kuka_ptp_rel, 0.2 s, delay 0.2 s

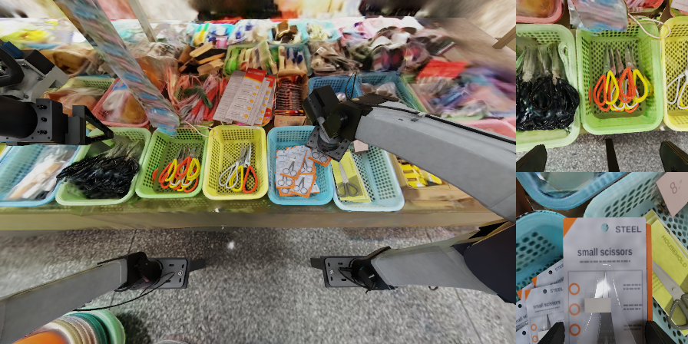R joints 23 97 76 -54 27 54, 362 -236 156, 40 -32 -86, -58 -82 4, 63. L joints 13 78 99 -85 7 12, 277 352 329, 47 -2 -88, -2 -100 2, 92. Camera 54 -11 575, 46 0 -89, -1 -100 -1

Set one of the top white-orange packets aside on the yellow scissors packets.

R: PTP_REL {A1 -6.74, A2 -5.90, A3 -6.09, A4 4.57, A5 -5.60, A6 -14.46}
R: GRIP(56.2)
